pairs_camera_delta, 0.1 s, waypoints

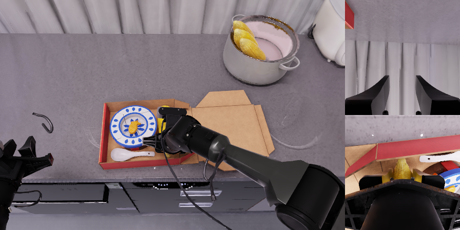R -14 95 728, -19 26 95, -98 -7 -17, 36. L -350 68 552, -19 -57 80, -98 17 -11, 37. Camera 711, 0 -52 -85

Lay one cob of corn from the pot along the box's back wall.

R: position x=+1 y=+2 z=+4 rotation rx=-0.5 ry=+0.4 rz=-0.3 grip=-36 | L: position x=+0 y=+0 z=-1 rotation rx=-0.5 ry=-0.1 rz=-0.3 grip=-1
